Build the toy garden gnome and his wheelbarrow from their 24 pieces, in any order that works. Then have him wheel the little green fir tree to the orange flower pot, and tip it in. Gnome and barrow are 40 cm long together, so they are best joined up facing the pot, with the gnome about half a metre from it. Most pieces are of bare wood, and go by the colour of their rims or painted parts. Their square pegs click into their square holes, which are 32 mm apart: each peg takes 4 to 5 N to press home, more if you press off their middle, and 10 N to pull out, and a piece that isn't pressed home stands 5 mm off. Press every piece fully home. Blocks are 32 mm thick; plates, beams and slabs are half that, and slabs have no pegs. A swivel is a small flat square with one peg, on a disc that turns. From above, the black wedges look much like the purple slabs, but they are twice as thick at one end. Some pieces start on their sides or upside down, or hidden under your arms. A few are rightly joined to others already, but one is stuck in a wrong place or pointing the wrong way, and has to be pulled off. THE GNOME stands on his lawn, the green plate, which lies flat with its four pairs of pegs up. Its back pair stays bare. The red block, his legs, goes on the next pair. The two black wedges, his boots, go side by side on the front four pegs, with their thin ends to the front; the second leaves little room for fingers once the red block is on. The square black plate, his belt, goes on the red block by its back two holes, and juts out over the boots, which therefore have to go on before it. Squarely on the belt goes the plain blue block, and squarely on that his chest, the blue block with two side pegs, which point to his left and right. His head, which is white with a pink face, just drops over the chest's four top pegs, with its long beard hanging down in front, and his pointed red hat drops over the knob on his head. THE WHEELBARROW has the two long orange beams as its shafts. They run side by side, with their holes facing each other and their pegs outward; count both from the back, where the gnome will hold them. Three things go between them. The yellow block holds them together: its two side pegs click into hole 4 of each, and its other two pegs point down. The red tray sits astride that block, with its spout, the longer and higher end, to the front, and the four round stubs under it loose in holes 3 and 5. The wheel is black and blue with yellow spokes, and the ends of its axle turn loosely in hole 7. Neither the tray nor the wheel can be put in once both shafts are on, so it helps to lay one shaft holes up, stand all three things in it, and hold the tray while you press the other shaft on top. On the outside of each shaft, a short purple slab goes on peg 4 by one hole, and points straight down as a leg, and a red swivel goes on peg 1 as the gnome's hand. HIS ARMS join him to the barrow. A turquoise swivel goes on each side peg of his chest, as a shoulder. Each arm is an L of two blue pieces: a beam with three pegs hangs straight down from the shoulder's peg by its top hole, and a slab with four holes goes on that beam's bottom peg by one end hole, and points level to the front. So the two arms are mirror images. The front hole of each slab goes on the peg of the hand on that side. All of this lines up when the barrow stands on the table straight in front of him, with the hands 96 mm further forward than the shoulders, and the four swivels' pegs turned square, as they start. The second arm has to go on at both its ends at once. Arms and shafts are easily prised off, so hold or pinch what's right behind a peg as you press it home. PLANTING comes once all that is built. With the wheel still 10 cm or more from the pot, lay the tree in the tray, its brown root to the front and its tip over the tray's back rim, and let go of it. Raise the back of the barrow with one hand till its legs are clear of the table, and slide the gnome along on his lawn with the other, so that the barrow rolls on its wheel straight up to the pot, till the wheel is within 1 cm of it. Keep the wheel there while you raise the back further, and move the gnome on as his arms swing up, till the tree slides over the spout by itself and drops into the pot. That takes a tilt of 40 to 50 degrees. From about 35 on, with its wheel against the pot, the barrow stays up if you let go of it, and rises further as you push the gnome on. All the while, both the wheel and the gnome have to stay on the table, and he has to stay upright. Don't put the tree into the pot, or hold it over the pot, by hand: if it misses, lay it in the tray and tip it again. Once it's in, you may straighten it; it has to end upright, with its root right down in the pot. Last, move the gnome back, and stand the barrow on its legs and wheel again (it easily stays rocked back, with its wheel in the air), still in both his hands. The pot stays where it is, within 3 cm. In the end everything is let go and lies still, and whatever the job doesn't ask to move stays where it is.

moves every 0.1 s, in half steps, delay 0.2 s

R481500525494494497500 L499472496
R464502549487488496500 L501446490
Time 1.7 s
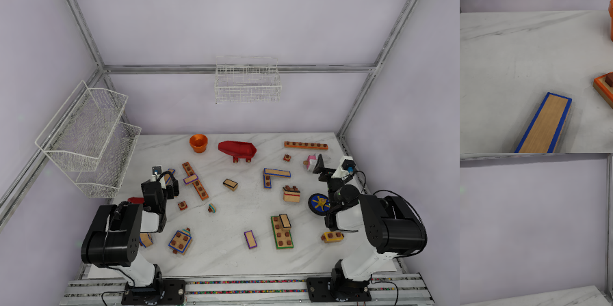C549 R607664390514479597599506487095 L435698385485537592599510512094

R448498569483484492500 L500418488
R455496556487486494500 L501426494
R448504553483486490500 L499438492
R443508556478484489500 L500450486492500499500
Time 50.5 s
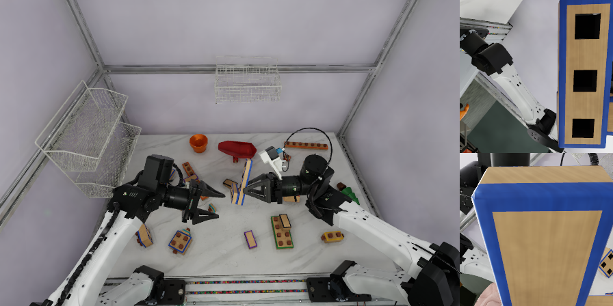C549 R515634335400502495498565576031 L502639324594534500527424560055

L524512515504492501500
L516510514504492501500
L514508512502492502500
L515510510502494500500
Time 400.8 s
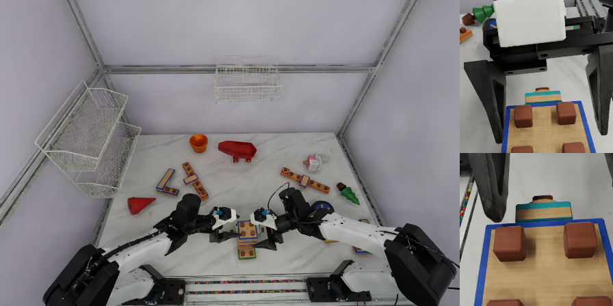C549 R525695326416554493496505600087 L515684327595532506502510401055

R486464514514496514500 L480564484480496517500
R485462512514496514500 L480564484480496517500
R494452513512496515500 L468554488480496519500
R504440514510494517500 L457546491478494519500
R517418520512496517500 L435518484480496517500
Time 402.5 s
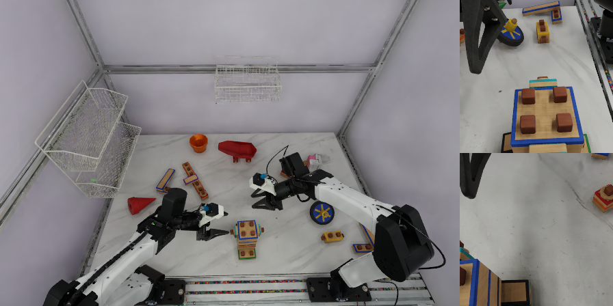C549 R526678350419558498502507600036 L505677327594534506504508400055

R485448601517504506500 L488546485483498512500
R487452603517504506500 L488546485481498512500
R489454602517504506500 L488546487483498510500
R491460604515504504500 L487546490483498510500
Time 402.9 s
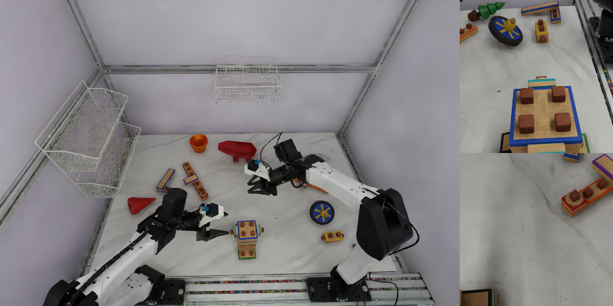C549 R523677363421561500505506600031 L505677327594534506503508400055

R491462604515504504500 L487546490483498510500
R493464600517504504500 L488546487483498510500
R497470599517504504500 L488546487483498510500
R501474601515504504500 L488546487483498510500
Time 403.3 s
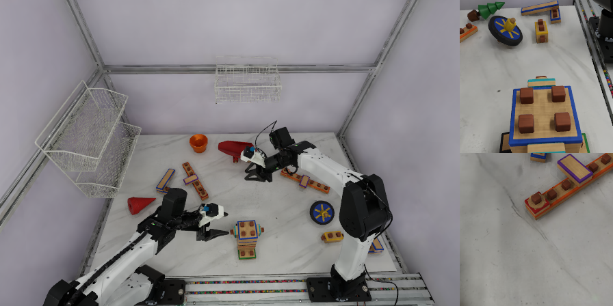C549 R521677378423564503509506599031 L505677327594534506503508400055

R501476601515504504500 L488546487483498510500
R507484600514506502500 L488546487483498510500
R509488598514506502500 L488546487483498510500
R508488594514504502500 L488546487483498510500
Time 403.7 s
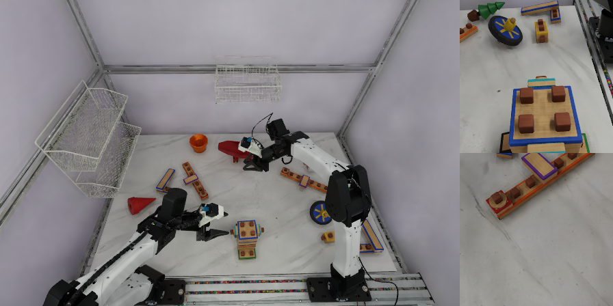C549 R521680391425566506513506599031 L505677327594534506503508400055

R512496595514504502500 L488546487483498510500
R516500591514504502500 L488544487483498510500
R519500582514504502500 L491538489485498510500
R514488563515502504500 L493522495493498507500
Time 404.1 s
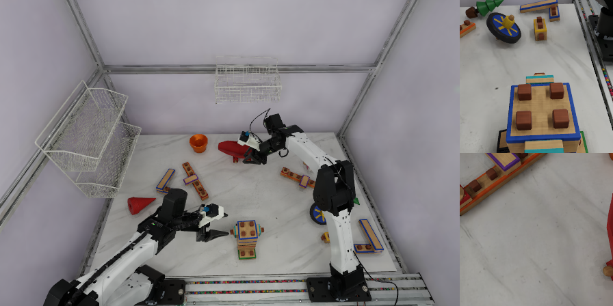C549 R522686404428569509517505598031 L505679326593536505503505400055

R513484555515502504500 L494514499497498504500
R513480551515500504500 L494512501
R511480553517500506500 L494512501
R514484549515500506500 L496510501
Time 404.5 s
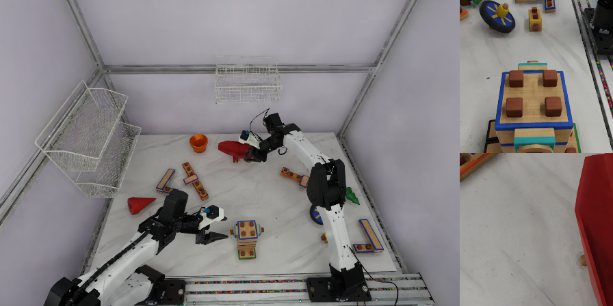C549 R524691411431572510520505598031 L504681325593538503503502400055

R514482543515500506500 L496510501
R509476541515500508500 L496510501
R507472539517500508500 L496510501
R507470539517500508500 L496510501
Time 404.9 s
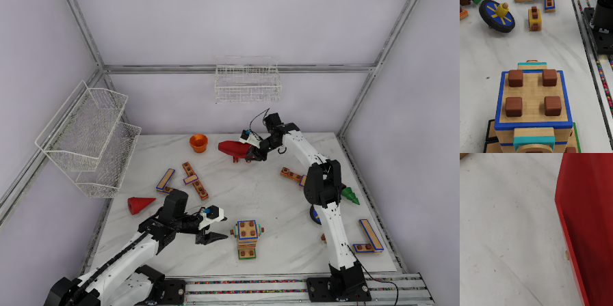C549 R525695414433573511522505597031 L504681325593538503503502400055

R507472541517500508500 L496510501
R507470541517500508500 L496510501
R507468537515498508500 L496506502
R506464531515498510500 L498502502
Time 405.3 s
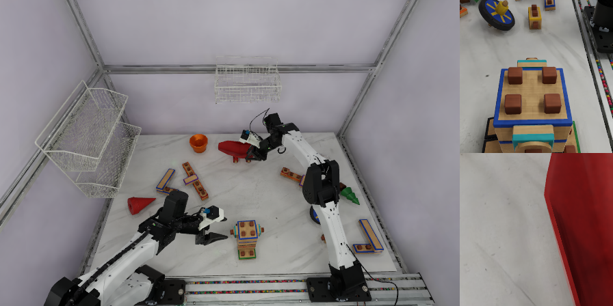C549 R526696416434574512522505597031 L504682324592539503503501400055

R504462528515498510500
R505462524515498510500
R503464524515498510500
R503464524515498510500
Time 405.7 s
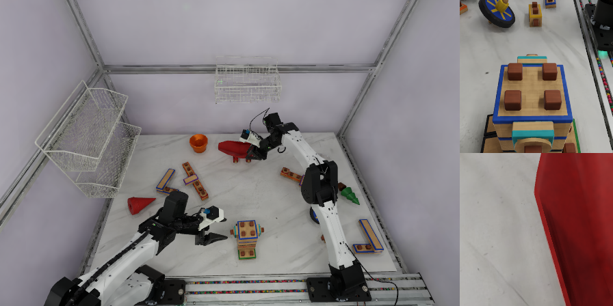C549 R526697417434574512523504597031 L504683324592539504504501400055

R503460526515498510500
R503458526517498510500
R503456526517498510500
R503458526517498510500
R501456526518498512500
R501456526518498512500
R502454528518498512500
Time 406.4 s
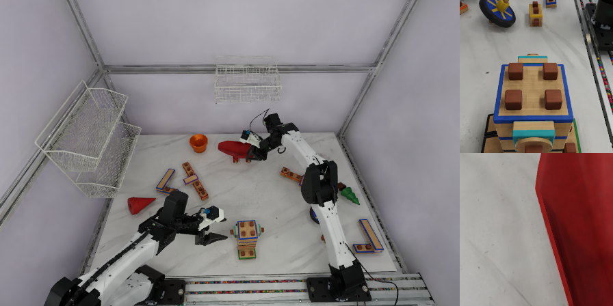C549 R526698417434575512523505597031 L504683325592539504504501400055

R502450530520498512500
R502448530520498512500
R502448530520498512500
R500448530520498512500
R502448530520498512500
R502448530520498512500
R502448530520498512500
R502448530520498512500
R502448530520498512500
R500450528520498512500
R495454521516496512500
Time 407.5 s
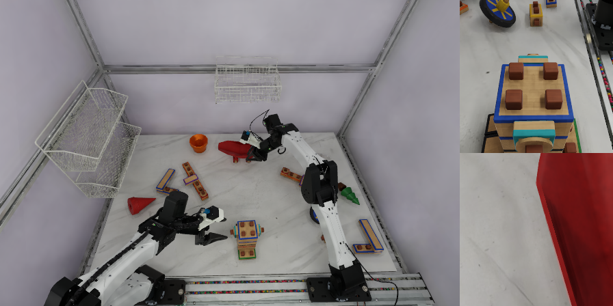C549 R527698417435575512523505597031 L504683325592539504504501400055

R491464509511496509500
R488468504507496507500
R490474501505496507500
R490474501505496505500
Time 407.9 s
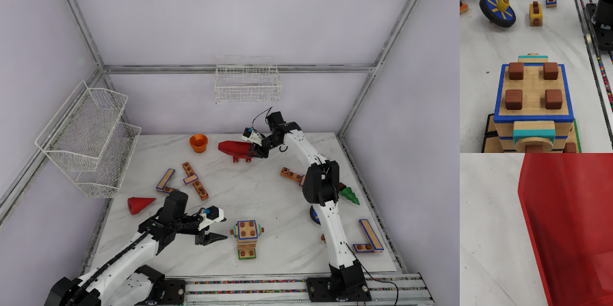C549 R528696420433573515523501597031 L504683325592539504504501400055

R492480497503496506500
R492486497
R493492493
R479510495
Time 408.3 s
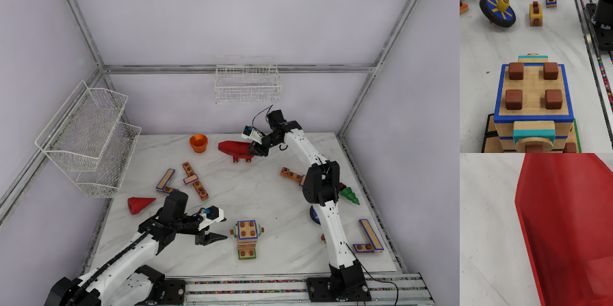C549 R527693421432571517523498597031 L504683325592539504504501400055

R467526496499494504500
R462536499499494504500
R462546499498496502500
R462548499
R466540498
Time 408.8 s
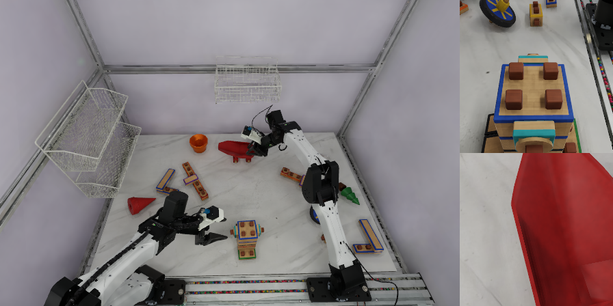C549 R526695422432571518522497597031 L504683325592539504504501400055

R472540500
R482540498494500503500
R483544496492500501500
R481544494492500501500
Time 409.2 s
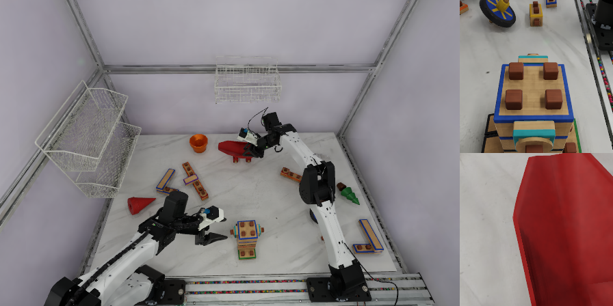C549 R522697423431570518520495598031 L504683325592539504504501400055

R479544495492500501500
R477542495492500501500
R479536493492500501500
R483530494494502501500
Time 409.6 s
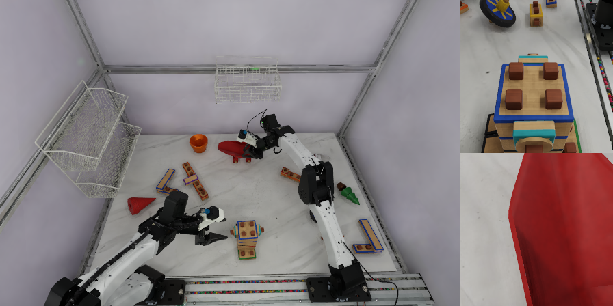C549 R522700423431570518520496598031 L504683325592539504504501400055

R485520496
R487518496
R487514494
R487512494
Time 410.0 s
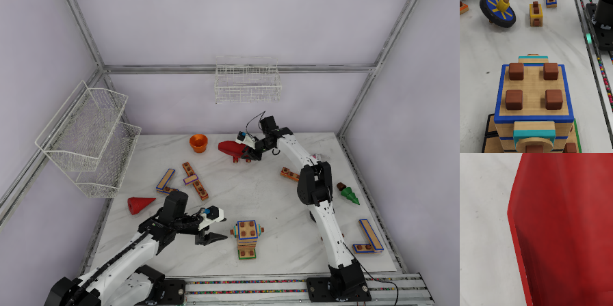C549 R521703423431570517521497598031 L504683325592539504504501400055

R489510493
R489512491
R489512491
R489512491
R489508493
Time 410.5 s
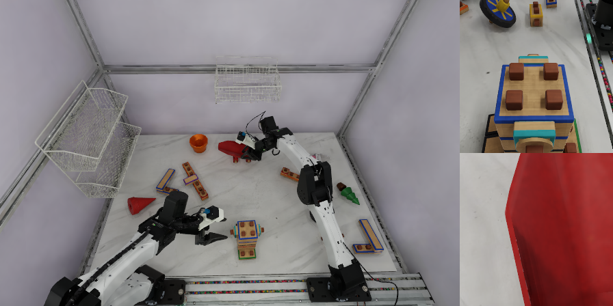C549 R521703423431570517521497598031 L504682325592539504504501400055

R489508493
R489508493
R489508493
R489508493
R489508493
R489508493
R491508495
R498508496
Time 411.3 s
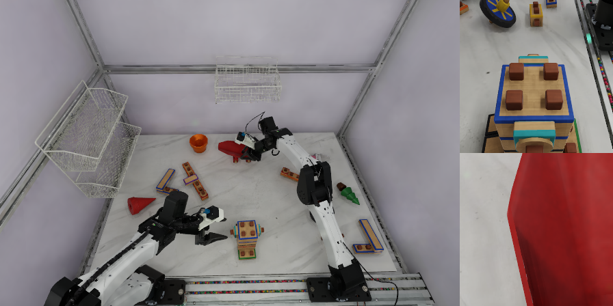C549 R520703423431570517521497598031 L504682325592539504504501400055

R500508498
R502508500
R502504500
hold
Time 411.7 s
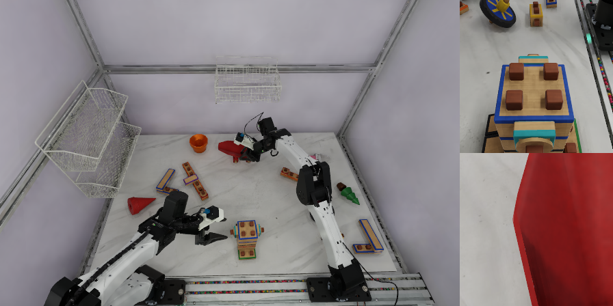C549 R519704422431570516521498598031 L504682325592539504504501400055

hold
hold
hold
hold
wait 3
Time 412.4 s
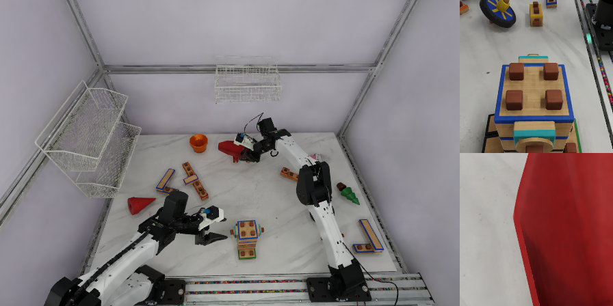C549 R519704422431570516521499598031 L504682325592539504504501400055

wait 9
R502498502500500500469
R502498502500500500469
R500498502500500500489
hold
hold
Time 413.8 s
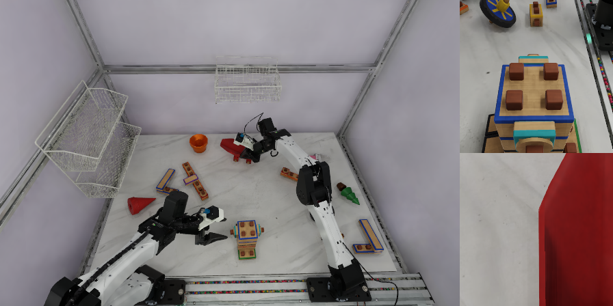C549 R519704422431570516521499598003 L504682325592539504504501400055

hold
hold
hold
hold
hold
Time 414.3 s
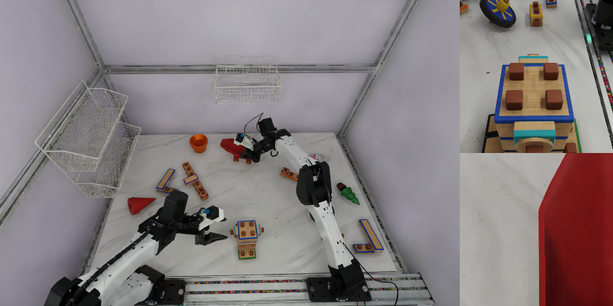C549 R519704422431571516521499598003 L504682325592539504504501400055

hold
hold
hold
hold
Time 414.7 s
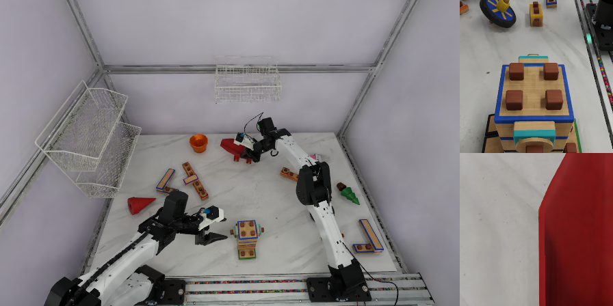C549 R519704422431571516522499598003 L504682325592539504504501400055

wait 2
R500484498
R501470496500500500498
R504448483496500499498
R505428475494500497498
R508444455481504490498
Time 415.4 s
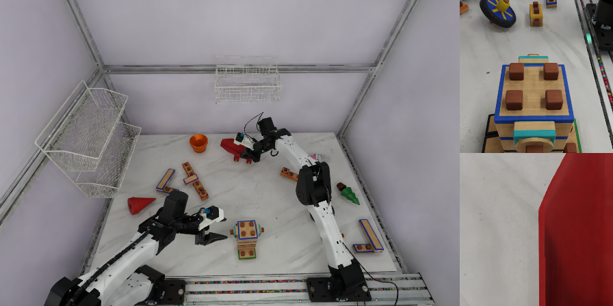C549 R519702422431571516522499598003 L504682325592539504504501400055

R512466438470506486498
R504470421465518476498
R493460412464528468498
R481448418471538465498
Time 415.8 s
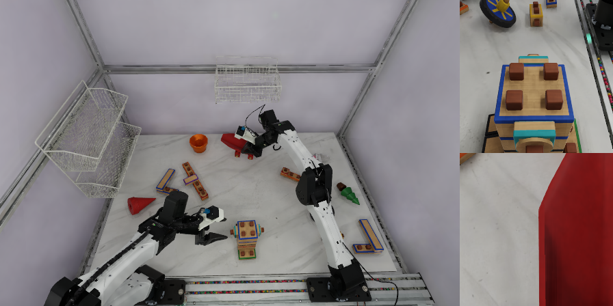C549 R520693419433573514523502597003 L504682325592539504504501400055

R475418431486544468498
R479422450496550470498
R485428466503556473498
R488440481507560477498
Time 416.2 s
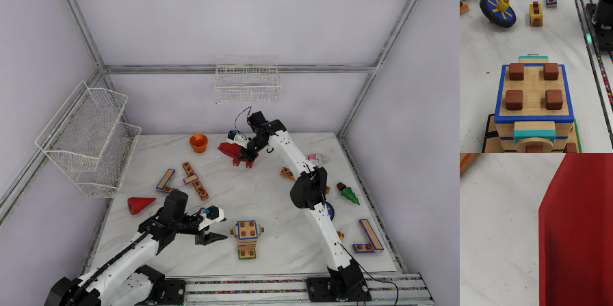C549 R515692408447584511537512592003 L504682325592539504504501400055

R487456490509562479498
R480472501514564482498
R474474505518564486498
R467482512523564491498
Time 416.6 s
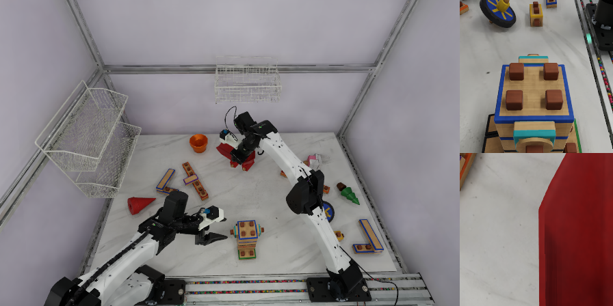C549 R510687403462590522559506581003 L504682325592539504504501400055

R462490519528564494498
R455510528530564498498
R451532530530564500498
R456546534529558502498
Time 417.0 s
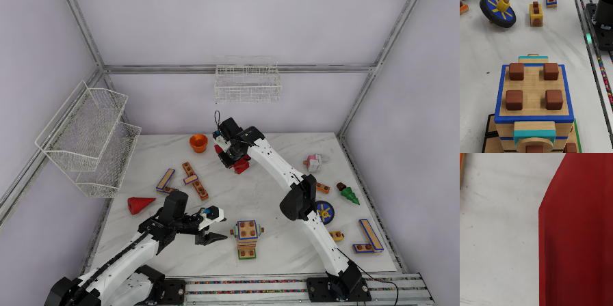C549 R502686401473589537577497563003 L504682325592539504504501400055

R460542535529552506498
R469504540532542512498
R473472544535536518498
R479460541533528520498
